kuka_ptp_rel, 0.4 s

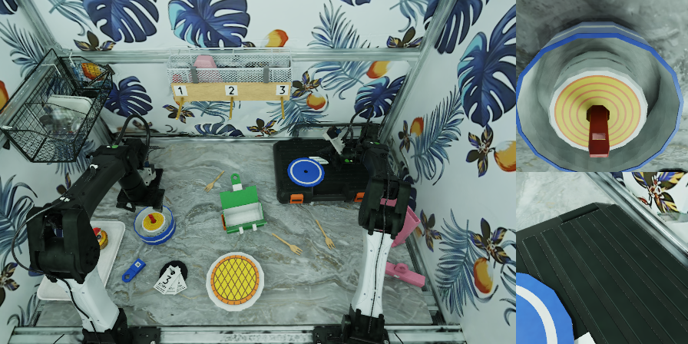R joints -12 145 124 -37 -58 -54, 593 -289 103, 45 78 -43, 86 -50 -1, 0. L joints 3 107 91 -73 1 0, 350 284 126, 0 -1 -100, -4 -100 1, 81. Camera -127 -58 898, 63 0 -78, -1 -100 0

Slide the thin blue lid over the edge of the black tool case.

R: PTP_REL {A1 0.34, A2 -0.48, A3 -3.53, A4 3.90, A5 0.06, A6 0.46}
R: GRIP(0.3)
L: GRIP(81.9)
